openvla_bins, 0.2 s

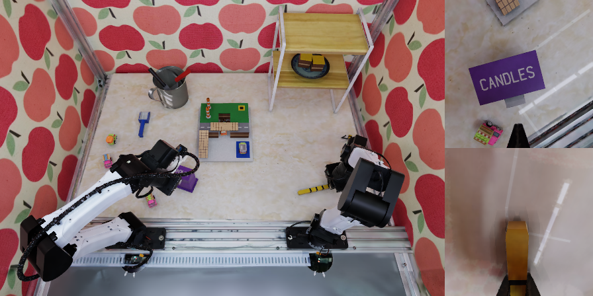R 407 139 1008, 1 49 87, 21 85 -48, 14. L -165 108 896, 21 20 96, 81 50 -29, 0. Camera 968, -1 -48 -87

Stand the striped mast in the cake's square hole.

128 127 126 128 128 128 0 128 128 128 128 128 128 0
